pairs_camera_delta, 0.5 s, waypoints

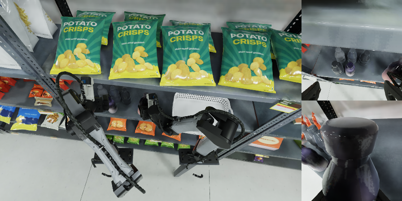R -39 30 927, -51 -44 73, 85 -18 49, 57. L -238 -20 712, 2 -45 89, 100 1 -2, 93. Camera 928, 0 -50 -86

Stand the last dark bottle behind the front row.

R: position x=-76 y=-10 z=+3 rotation rx=+15.4 ry=-2.7 rz=-9.4 grip=-21 | L: position x=+0 y=+0 z=+0 rotation rx=+0.1 ry=+0.0 rz=+0.0
